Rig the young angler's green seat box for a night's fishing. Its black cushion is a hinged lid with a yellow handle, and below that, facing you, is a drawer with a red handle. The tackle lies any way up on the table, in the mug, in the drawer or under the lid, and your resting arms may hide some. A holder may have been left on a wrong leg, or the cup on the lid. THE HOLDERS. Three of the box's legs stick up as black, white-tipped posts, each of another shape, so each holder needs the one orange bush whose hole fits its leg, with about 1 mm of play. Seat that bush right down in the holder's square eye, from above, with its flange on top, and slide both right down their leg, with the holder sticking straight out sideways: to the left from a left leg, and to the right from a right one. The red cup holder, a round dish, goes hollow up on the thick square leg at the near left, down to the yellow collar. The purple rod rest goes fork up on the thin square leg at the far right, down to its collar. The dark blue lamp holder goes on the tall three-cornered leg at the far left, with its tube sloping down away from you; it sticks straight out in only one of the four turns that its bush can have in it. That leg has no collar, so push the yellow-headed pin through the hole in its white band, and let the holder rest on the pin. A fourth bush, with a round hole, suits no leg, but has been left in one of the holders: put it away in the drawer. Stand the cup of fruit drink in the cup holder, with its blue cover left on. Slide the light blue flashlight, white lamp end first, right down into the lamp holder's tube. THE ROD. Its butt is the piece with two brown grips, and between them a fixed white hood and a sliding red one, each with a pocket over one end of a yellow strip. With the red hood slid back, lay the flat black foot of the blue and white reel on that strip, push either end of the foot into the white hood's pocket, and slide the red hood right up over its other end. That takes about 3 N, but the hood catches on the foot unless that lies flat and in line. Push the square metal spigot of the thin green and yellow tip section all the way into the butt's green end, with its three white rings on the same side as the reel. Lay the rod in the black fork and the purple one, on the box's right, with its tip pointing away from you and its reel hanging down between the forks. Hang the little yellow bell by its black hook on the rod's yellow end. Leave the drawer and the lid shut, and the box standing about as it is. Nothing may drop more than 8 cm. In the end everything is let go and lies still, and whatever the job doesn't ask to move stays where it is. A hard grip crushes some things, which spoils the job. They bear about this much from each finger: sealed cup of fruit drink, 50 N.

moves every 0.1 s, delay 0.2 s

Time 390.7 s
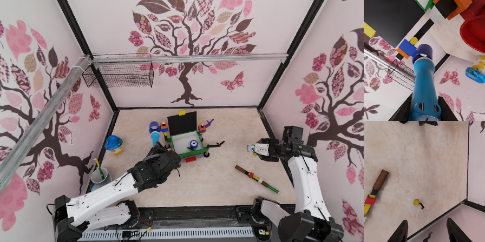C550 R596674348479580555508445583054 L469659343478535591437566459032

L501493513508497495490
L500492512507497495490
L501491510507497495490
L501489507507497494490
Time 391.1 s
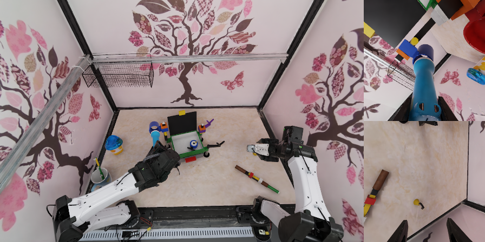C550 R596674348479580555508445583054 L469660345478534592437566460032

L500490506507497494490
L499490506506497494490
L499490505506497495490
L499490504506497495490
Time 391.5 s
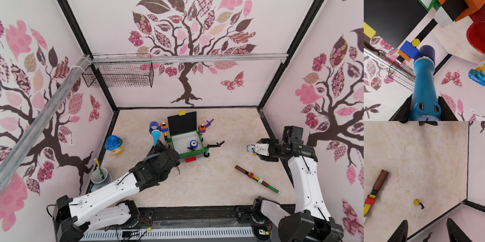C550 R596674348479580555508445583054 L470660345478533592437567461032

L499491503505497496490
L498493502504497497490
L497496501502498499490
L498497500
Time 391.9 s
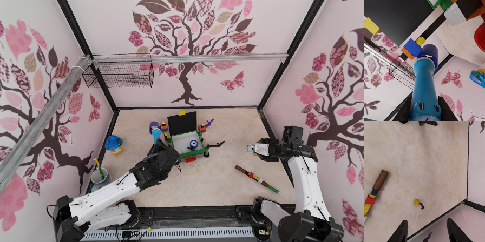C550 R596674348479580555508445583054 L470659347479531593440571463032

L498499500
hold
hold
hold
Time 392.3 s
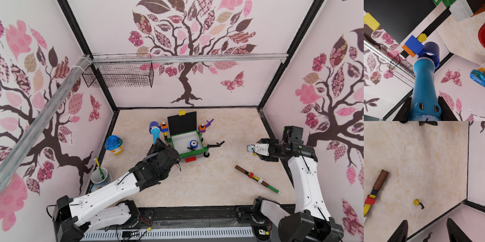C550 R596674348479580555508445583054 L470658347477529593441572463032

hold
L498502504
L495505508500499501490
L495508510
L499510511
L504512509498502500490
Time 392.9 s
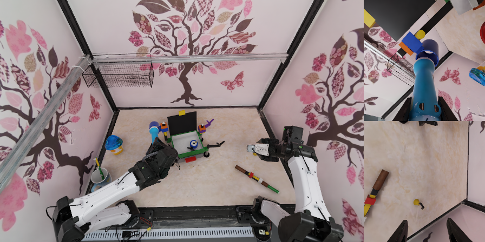C550 R596674348479580555508445583054 L468658348474529592442571462032

L507512507498503498490
L508512505498503499490
L506509506496504500490
L505505508494504500490
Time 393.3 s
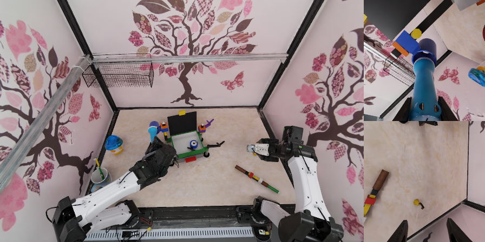C550 R596674348479580555508445583054 L466660350473528592442572461032

L505506508494504501490
L505506506494504502490
L505510503495503502490
L505513502495503502490
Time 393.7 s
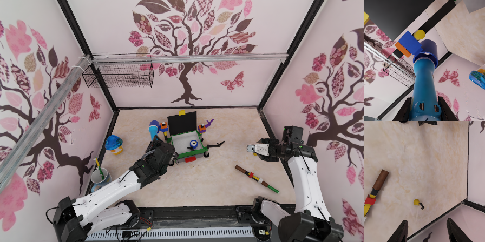C550 R596674348479580555508445583054 L467659352474529592444573461032

L503512501496502502490
L503511501496502502490
L503511501496502502490
L503511501496502502490
L503510501496502502490
L503510501496502502490
L503510500496502502490
L501507499498502501490
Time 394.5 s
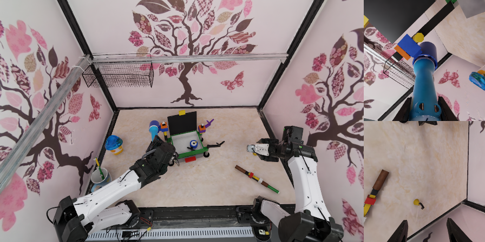C550 R596674348479580555508445583054 L467661352475530592443572461032

L501503499
L501503499
L500503498
L500502498
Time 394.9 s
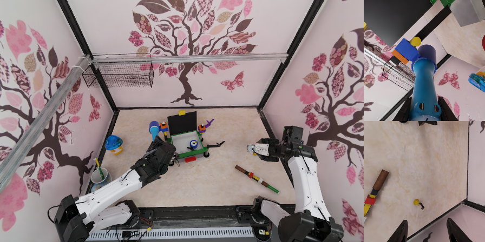C550 R596674348479580555508445583054 L468662353475531592443571460032

L500502498
L500502499
L500502499
L500502499
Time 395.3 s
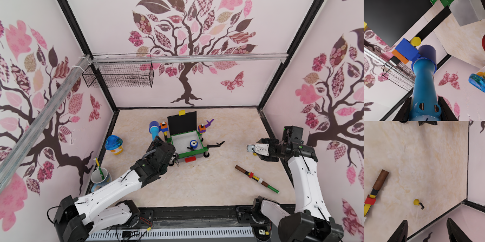C550 R596674348479580555508445583054 L467662353476531592442572461032

L500502499
L500502499
L500502499
L500502499
L500502499
L500502499
L499502499
L499502499
L499502499
L500500501499499499490
L499497503500498497490
L500496504500498496490
L500496506499498494490
L499497508499497492490
L498499510498497491490
L498500512498496490490
L499500510499497491490
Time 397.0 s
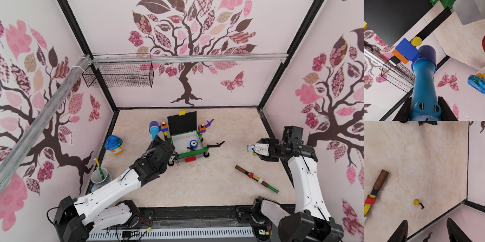C550 R596674348479580555508445583054 L467662353477534591445573459032

L499500510499497491490
L499499511499497490490
L499499511499496491490
L500499511499496491490
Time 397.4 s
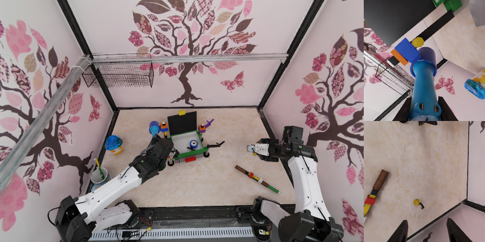C550 R596674348479580555508445583054 L467662355478537590451576457032

L500499511499496490490
L499498510500496490490
L499497511501497492490
L500496512501499495490
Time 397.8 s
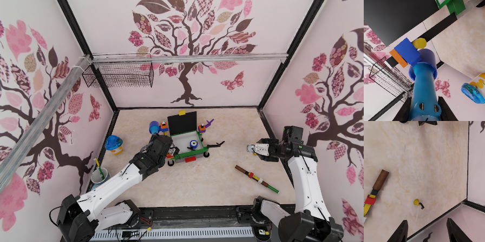C550 R596674348479580555508445583054 L466663358478540589457578454032

L501495514502499496490
L502494512502499497490
L501494512502499497490
L501494513501499497490
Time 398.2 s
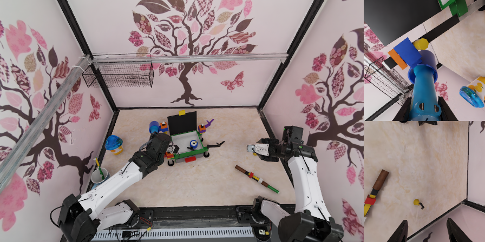C550 R596674348479580555508445583054 L466664359479542588461579453032

L501494513501499497490
L501494514
L501495514
L501494514
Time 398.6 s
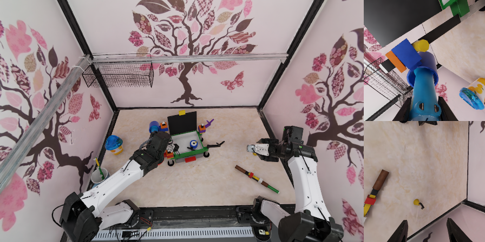C550 R596674348479580555508445583054 L465664361479543588461579452032

L500494514502500498490
L500494515
L501494514
L501494515501500498490
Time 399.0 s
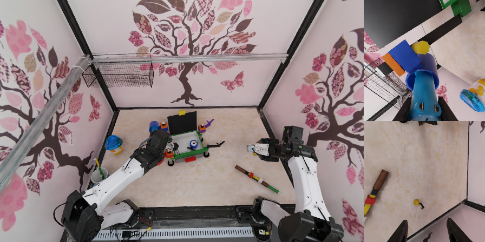C550 R596674348479580555508445583054 L465665363479544587462578451032

L500494515
L501493515
L501492512502499498490
L500500500500500500490
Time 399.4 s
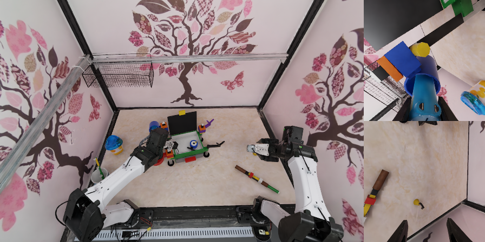C550 R596674348479580555508445583054 L464666365480546587461578450032

hold
hold
hold
hold
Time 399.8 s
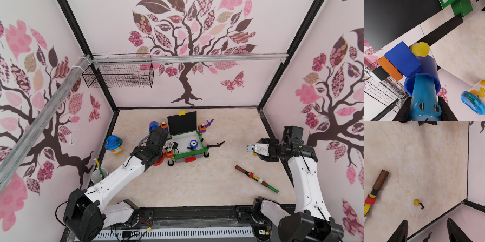C550 R596674348479580555508445583054 L464666365480546586461577450032

L500500501500500500531
L500500501500500500531
L500499501500500500526
L502490505504499498500
L503487507505499497500
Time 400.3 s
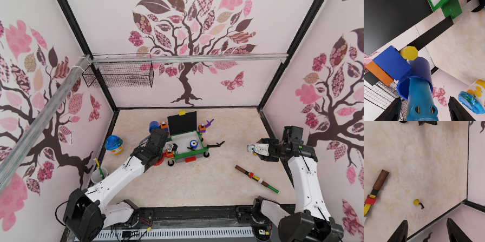C550 R596674348479580555508445583054 L464669364480550584459574447061

L503487507506499497500
L503487507505499497500
L502487506505499497500
L501490504504499498500
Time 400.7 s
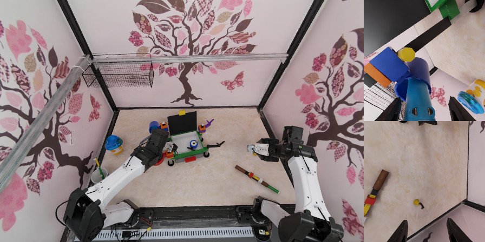C550 R596674348479580555508445583054 L464669364480549585459574447061

L500494502
L499497501
hold
hold
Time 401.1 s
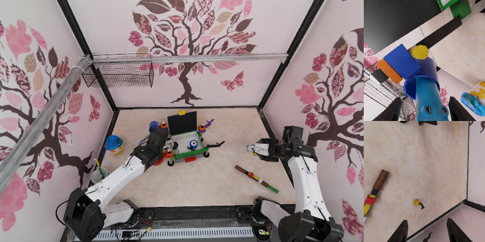C550 R596674348479580555508445583054 L465667366481547586461577450061

hold
R497510496494503500493 L502489490501500499500
R494520491489506500493 L504478479503500498500
R494521490488506500500 L503477478503499498500
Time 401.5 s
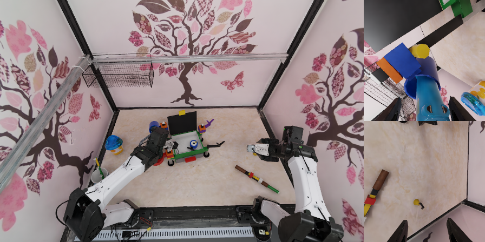C550 R596674348479581555508445583053 L464666366480546586461577450061

R494527487484511500500 L502479472
R495529486481515499500 L498485469499498499500
R495530485480517499500 L484489471496496496500
R497529485481518498500 L468489475495494493500
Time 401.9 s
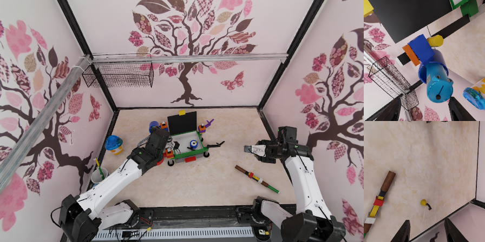C550 R594678346482585549511452587048 L467658360482542589463581454061

R500525487484517497500 L462491481495493492500
R499526487483518497500 L461495486494494491500
R498528486481520497500 L465498490492496491500
R496530484479521497500 L467500495492497490500
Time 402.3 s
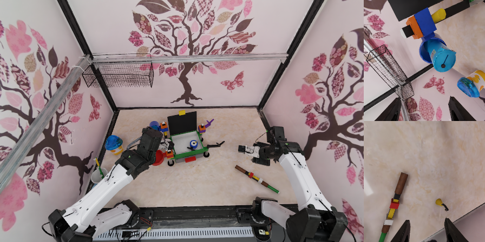C550 R592685343488592538520465591048 L460652355479543588470583452061

R495530483479522497500 L472500498493498490500
R495529483479522497500 L477505503493499490500
R495528483479523498500 L480509507492500490500
R496525485481521498500 L482508508492501490500
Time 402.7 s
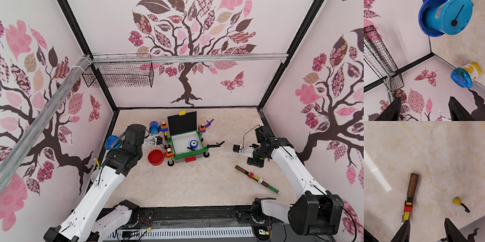C550 R589693341496598521537482591048 L445649354474548584486584447061

R498520486484519497500 L486507508493502491500
R499515489487515497500 L491505505495503492500
R500510490490511498500 L499505502496505494500
R500510494493507498500 L500507501496504495500
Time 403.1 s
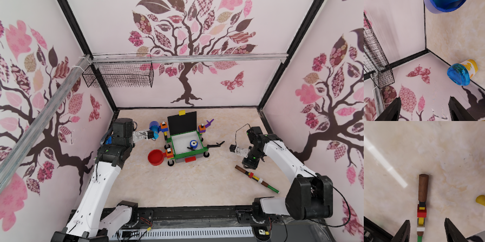C550 R588701339499600505553496585048 L435648357473553580497583444061

R500509497496504498500 L499509501495504495500
R499510499498502498500 L497509501495503495500
R499512500 L497509500495502496500
R499513500 L499508500496503496500
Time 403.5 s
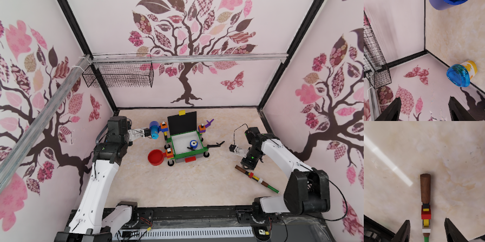C550 R588703338499600501559500581048 L432648358475555579501582443061

R500513500499501499500 L499508500496503496500
R500512500 L498508500496502496500
R500510498 L501508499496503497500
R500507498 L504507499496503498500
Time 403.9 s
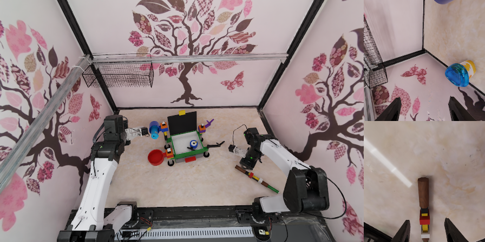C550 R588706339500600502559499581048 L430649359475557578505581442061

R500506497 L505507498497504498500
R500505496497501499500 L505506498497504498500
R500505495497501499500 L505507498497503498500
R500505495497500499500 L505506498497503499500
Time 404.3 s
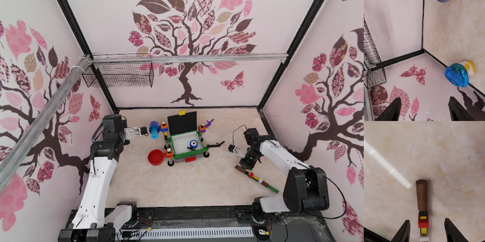C550 R588706340499600503559498581048 L429649360476558578506581442061

R500503496 L504506498497503499500
L503505498498502499500
L502503499
L501502499
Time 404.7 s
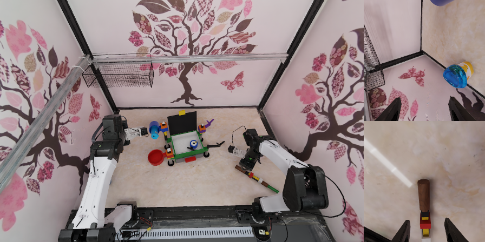C550 R588708339500600501560499580048 L430650359478559577506580440061

hold
hold
hold
R500511499
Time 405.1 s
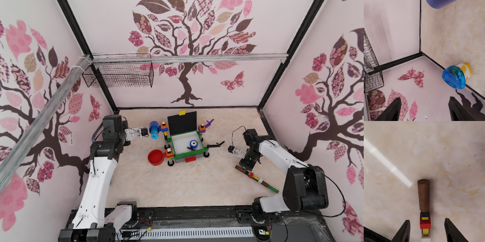C550 R588708339500600501559499580048 L430650359479560577505579440061

R499519498500499501500
R499520499
R498518504
R498515509504499502500
R498515508504499502500
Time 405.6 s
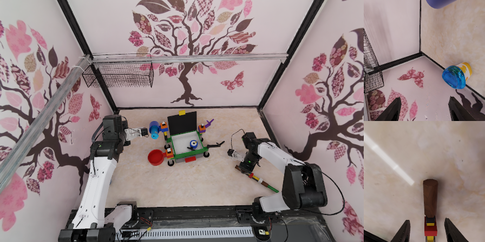C550 R588713336501600497559502580048 L430650359479560577505579440061

R498513507504499502500
R498510508504499502500
R498509508504499502500
R497509507503499502500
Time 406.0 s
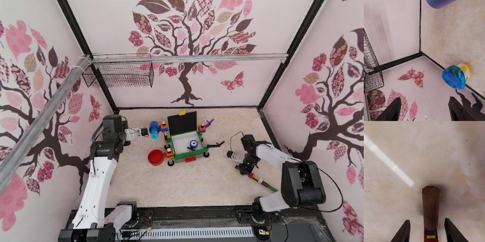C550 R588718336501600498559501580048 L430650359479560577505579439061

R498509506503499502500
R498507506503499502500
R498504506503499502500
R497502506503499502500
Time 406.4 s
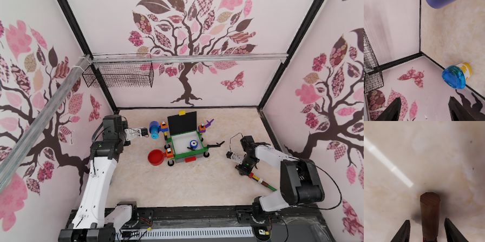C550 R588721337501600499559501580048 L430651359479560577505579439061

R498501505502499502500
R498501504
R498501503
R498500503
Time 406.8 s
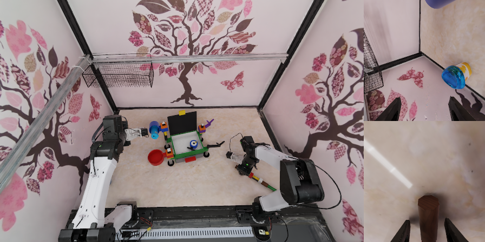C550 R588721337500600500559500580048 L430651359479560577506579439061

R498500503
R498500502
hold
hold
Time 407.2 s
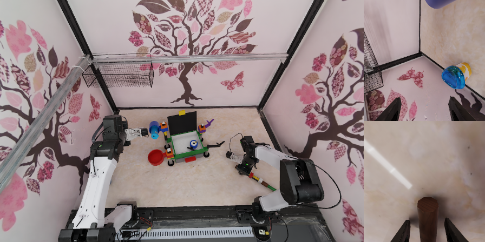C550 R588721338500600501559500581048 L430651359479560577506579439061

hold
hold
R500500500500500500460
R500500500500500500460
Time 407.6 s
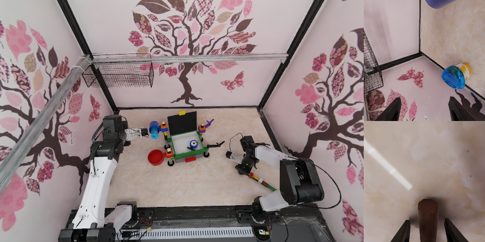C550 R587721338499600501558500581048 L430651359479560577506579439061

R500500500500500500472
R500500500500500499481
R500500500500500499481
R501500500500500500481
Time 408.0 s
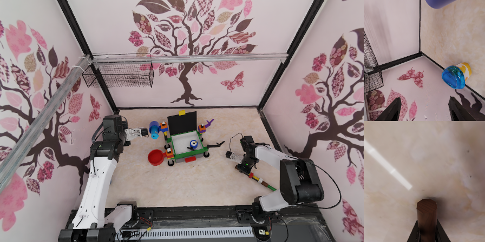C550 R587721338499600501558500581019 L430651359479560577506579439061

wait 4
R500485501501500500490 L496501497503496498475
R500470503503500500490 L492502493507492496475
R500465504503500500490 L492502492508491496487
R507456509504504496490 L491500493509490495500
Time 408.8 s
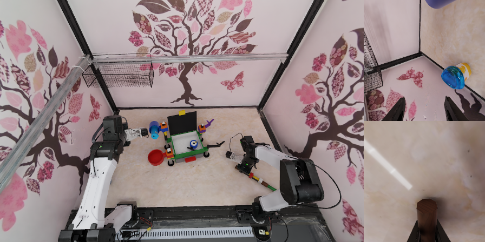C550 R587721338499600501558500581019 L430652358479560577507580440044

R515455508502508493490 L490500495510489493500
R521455506500511490490 L489503495510488492500
R527454504500514487490 L488505494511487491500
R531453501499516485490 L488503494512486490500
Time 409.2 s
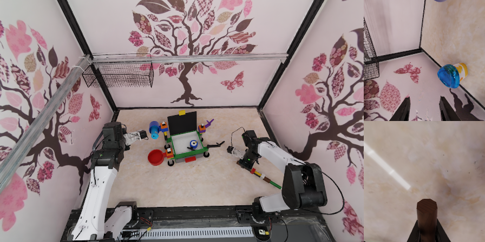C550 R588710342500600504560497580019 L429654355475556579517583447037

R531455499499517485490 L488503494512486490500
R532455498499517484490 L488502494512486490500
R533456497498518483490 L488502493512486490500
R532458496498517484490 L488502493512486491500
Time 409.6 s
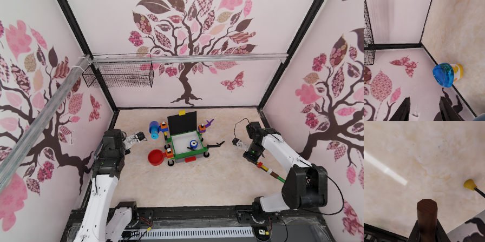C550 R594699345510599505568490573019 L427657352471552580528585456037

R526457501501517483490 L487503492513485490500
R520455505505516482490 L487505491514483488500
R514464504505513485490 L490503494512487491500
R504469511510512487490 L490503493512486490500
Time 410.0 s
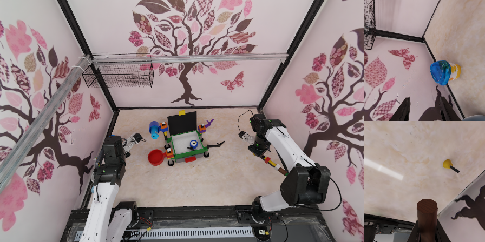C550 R602685347525597503577478561019 L424661348464546581543585470037

R497473516515512488490 L490503492514485489500
R488474526521512490490 L489507489515484487500
R483474533526513492490 L489508488516483486500
R479474536530513495490 L488507488516482486500
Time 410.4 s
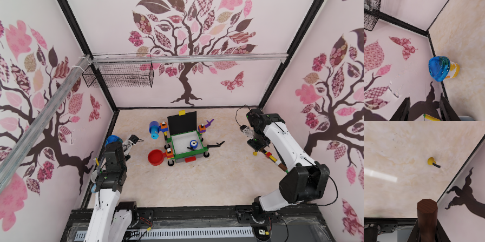C550 R601678351535593509579466551019 L421665345457542580555583486037

R477473538532513497490 L487506488517481486500
R486477530526511498490 L490503492512486489500
R484474529526512500490 L488503491513485489500
R480471530528512502490 L488504490514484489500
